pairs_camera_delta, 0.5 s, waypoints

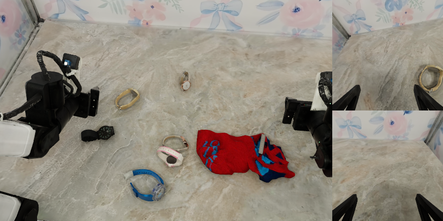R 365 -20 753, 13 -49 86, 99 7 -10, 91. L -227 -61 762, 7 -48 88, 98 22 4, 85. Camera 674, 0 -60 -80

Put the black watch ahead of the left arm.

L: position x=+20 y=+39 z=-11 rotation rx=-27.8 ry=-9.5 rz=+28.4 grip=-7
